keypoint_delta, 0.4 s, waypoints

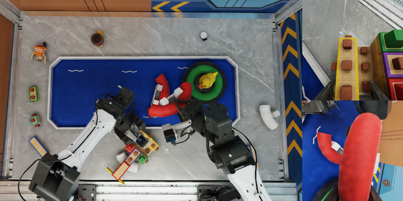R 95 680 46, -56 65 51, -24 -72 65, 40. L -40 820 -62, 52 71 -47, -66 -2 -75, 58. Camera 860, 1 100 10, 100 -1 0

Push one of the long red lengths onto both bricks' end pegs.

R500500500490471526510528474 L502498503506499504500497497
